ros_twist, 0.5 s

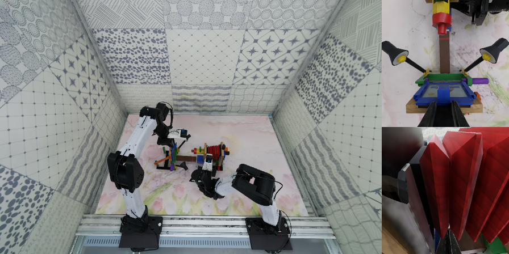R 324 -32 66, 96 -15 -23, -16 -99 -1, 0. L 349 169 204, -1 -34 -94, -100 8 -2, 20. Camera -95 65 906, 62 1 -78, 1 -100 0

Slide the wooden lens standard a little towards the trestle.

right_twist: {linear: {x: 0.001, y: -0.003, z: 0.003}, angular: {x: 0.00, y: 0.00, z: 0.01}}
right_gripper: {position: 0.000}
left_twist: {linear: {x: -0.003, y: -0.001, z: 0.000}, angular: {x: 0.00, y: 0.01, z: 0.00}}
left_gripper: {position: 0.018}
